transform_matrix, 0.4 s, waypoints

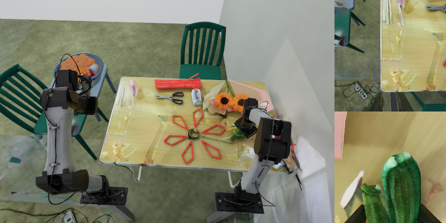R 369 -393 26, 16 -19 -97, -83 -55 -3, 61. L 274 339 331, 48 -3 -87, -1 -100 2, 21. Camera -185 1 985, 57 3 -82, 5 -100 -1
right matrix: 0.530 -0.832 0.163 0.369 -0.812 -0.553 -0.186 -0.393 0.245 -0.034 -0.969 0.026; gripper: 0.061
left matrix: 0.875 -0.010 0.485 0.274 0.003 -1.000 -0.025 0.339 0.485 0.024 -0.874 0.331; gripper: 0.021

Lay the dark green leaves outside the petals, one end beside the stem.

right matrix: 0.516 -0.843 0.150 0.366 -0.816 -0.538 -0.212 -0.398 0.259 -0.013 -0.966 0.024; gripper: 0.057
left matrix: 0.874 -0.010 0.486 0.274 0.002 -1.000 -0.025 0.339 0.486 0.023 -0.874 0.331; gripper: 0.022
